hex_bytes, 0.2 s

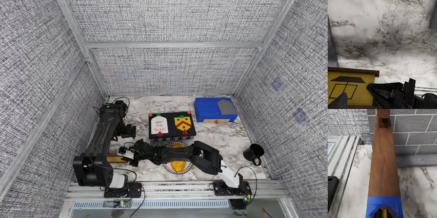R -233 785 273, -90 43 -1, -1 0 100, 4. L -215 695 355, 2 100 -3, 99 -1 12, 92. Camera 889, 0 77 63, 100 0 0

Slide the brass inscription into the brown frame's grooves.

82D80282A8048247F9FFF800800800800800800001
